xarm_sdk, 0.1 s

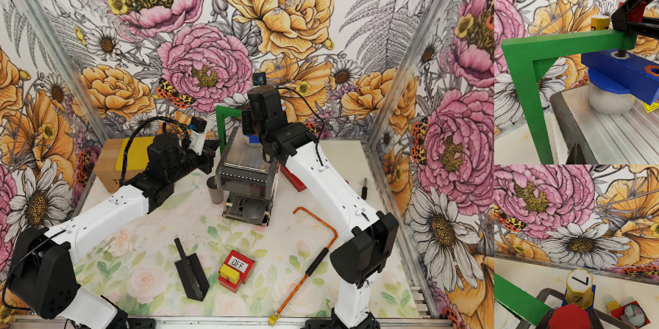R 475 -68 387, 90 16 -40, 17 -99 -1, 26. L 423 43 315, 77 -61 -18, -62 -78 0, 0. Camera -124 -52 883, 64 1 -77, 1 -100 -1
right.set_servo_cartesian([475.0, -68.0, 387.4, -178.4, -66.6, 8.1])
right.set_gripper_position(228)
left.set_servo_cartesian([423.2, 42.6, 315.2, 179.7, -79.4, -38.1])
left.set_gripper_position(0)

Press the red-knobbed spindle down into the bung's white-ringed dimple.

right.set_servo_cartesian([475.3, -69.2, 388.1, -180.4, -65.3, 9.8])
right.set_gripper_position(318)
left.set_servo_cartesian([423.1, 42.6, 315.2, 179.6, -79.3, -38.0])
